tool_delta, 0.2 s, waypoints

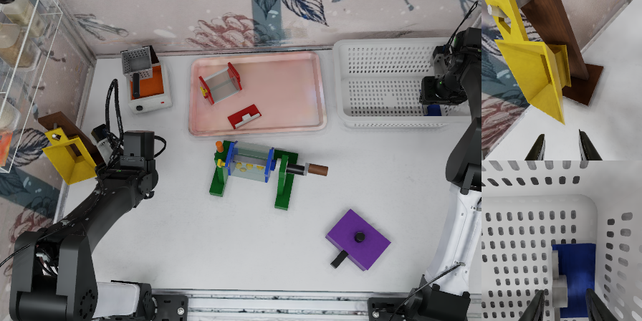R 449 873 547, 1 96 27, 100 0 -5, 41. L -400 786 340, -76 52 39, 62 39 68, 31. Camera 905, -8 91 40, 100 8 0

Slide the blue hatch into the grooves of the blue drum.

R500498509500500499499 L522492494502507492501
